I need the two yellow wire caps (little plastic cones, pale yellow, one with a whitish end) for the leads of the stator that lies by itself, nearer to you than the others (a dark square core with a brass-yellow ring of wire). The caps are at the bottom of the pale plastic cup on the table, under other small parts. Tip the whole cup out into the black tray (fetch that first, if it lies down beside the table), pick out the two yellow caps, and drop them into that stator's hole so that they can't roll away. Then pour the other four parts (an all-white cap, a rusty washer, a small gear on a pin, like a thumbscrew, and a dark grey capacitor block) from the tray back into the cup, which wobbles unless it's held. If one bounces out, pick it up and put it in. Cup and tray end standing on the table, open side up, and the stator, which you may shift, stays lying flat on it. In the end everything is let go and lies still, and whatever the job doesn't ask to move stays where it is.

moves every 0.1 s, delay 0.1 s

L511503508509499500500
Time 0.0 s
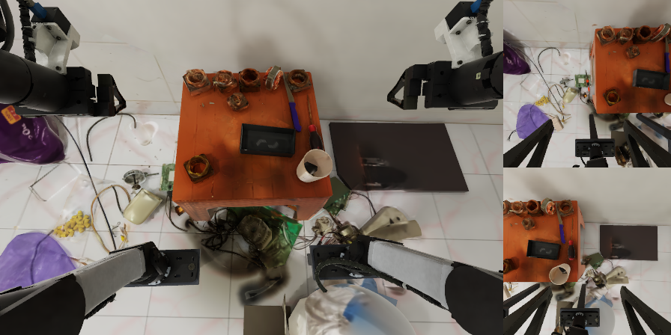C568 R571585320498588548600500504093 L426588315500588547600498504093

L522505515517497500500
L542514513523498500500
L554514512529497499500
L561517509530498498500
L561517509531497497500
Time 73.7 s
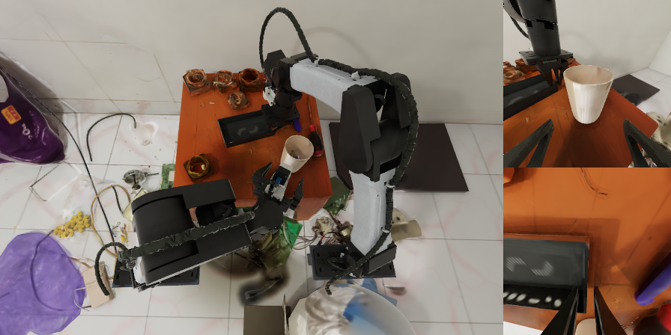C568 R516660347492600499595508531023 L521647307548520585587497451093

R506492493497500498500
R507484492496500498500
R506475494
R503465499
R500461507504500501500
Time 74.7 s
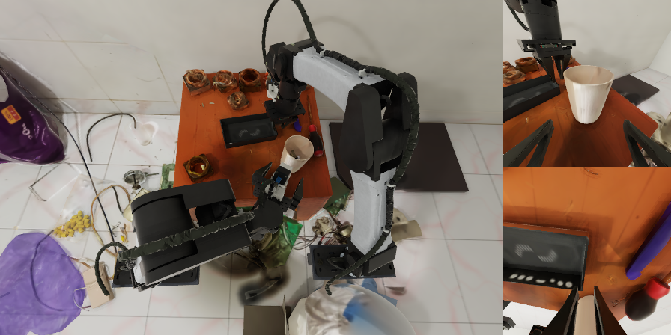C568 R518653344496600491595507529023 L521647307548520585587497451093

R497478509507499503500
R496478509507499503500
R496480509507499503500
R497486507505499502500
R499494504
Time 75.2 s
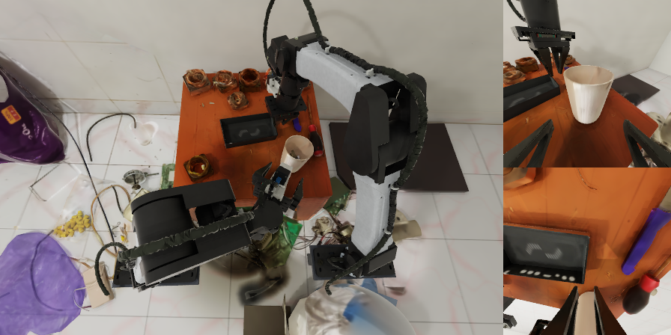C568 R518647346493600497595507530023 L521647307548520585587497451093

R500501502
R500504501
R500504500
R500504500
R500504500
R500504500
R500504500
R500504500
R500503500
R500503500
R500503500
R500503500
R500503500
R500503500
R500503500
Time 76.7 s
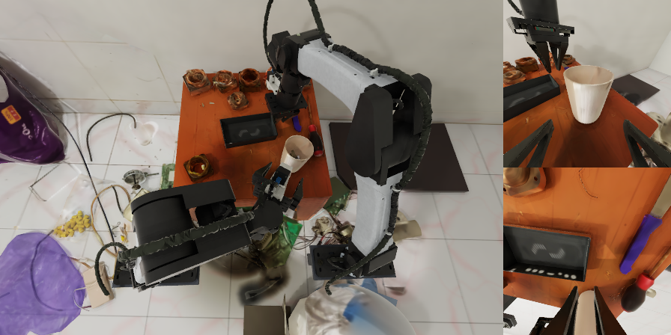C568 R517647346493600498595508531023 L521647307548520585587497451093

hold
hold
hold
hold
hold
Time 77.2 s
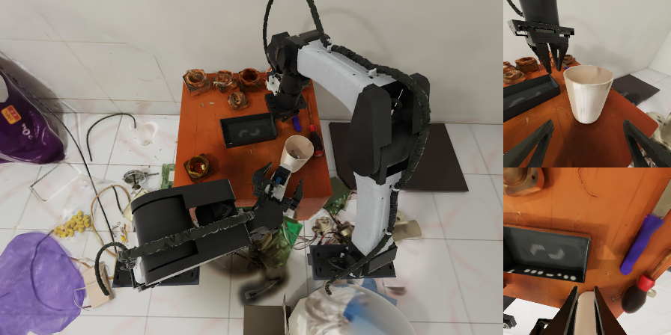C568 R517647346493600497595507531023 L521647307548520585587497451093

hold
hold
hold
hold
hold
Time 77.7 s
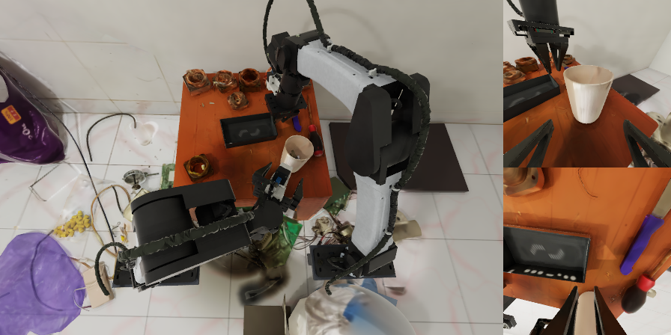C568 R517647346493600497595507531023 L521647307548520585587497451093

hold
hold
hold
hold
hold
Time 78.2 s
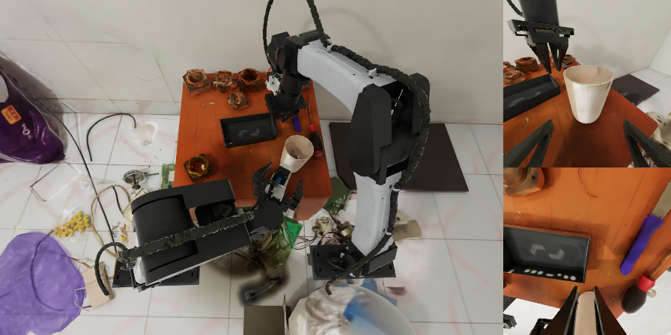C568 R517647346493600497595507531023 L521647307548520585587497451093

done
